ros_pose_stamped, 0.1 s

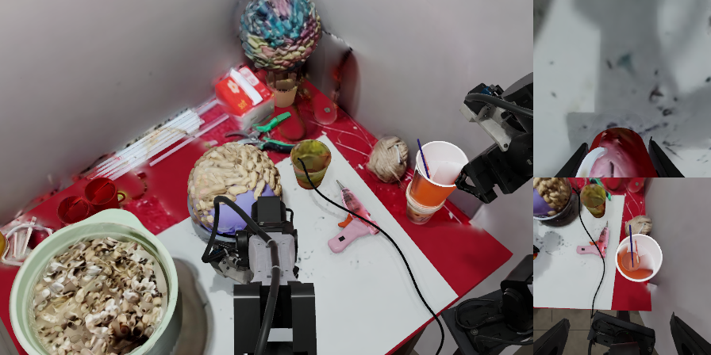R 162 -171 301, 47 15 -87, 30 -95 0, 91. L 177 170 25, 2 2 -100, 62 -78 0, 51. Camera -227 327 1138, 49 -19 -85, -36 -93 0
right_pose: {position: {x: 0.1620, y: -0.1709, z: 0.3013}, orientation: {x: -0.956, y: -0.147, z: -0.251, w: 0.037}}
right_gripper: {position: 0.0905}
left_pose: {position: {x: 0.1769, y: 0.1704, z: 0.0249}, orientation: {x: -0.944, y: -0.330, z: -0.011, w: 0.006}}
left_gripper: {position: 0.0509}

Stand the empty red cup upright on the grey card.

right_pose: {position: {x: 0.1621, y: -0.1709, z: 0.3012}, orientation: {x: -0.956, y: -0.147, z: -0.250, w: 0.038}}
right_gripper: {position: 0.0916}
left_pose: {position: {x: 0.1730, y: 0.1688, z: 0.0188}, orientation: {x: -0.943, y: -0.334, z: 0.006, w: 0.003}}
left_gripper: {position: 0.0472}
